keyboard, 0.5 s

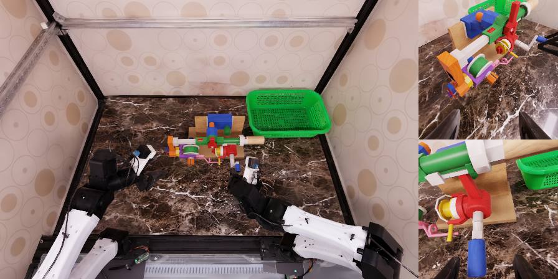R 115 764 335, -13 44 89, 97 25 2, 54. L -174 685 324, 70 45 55, 62 -1 -78, 60. Camera 912, 0 85 53, 100 0 0

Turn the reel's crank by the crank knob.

R> d2 r25 s31 i1 q1 j2
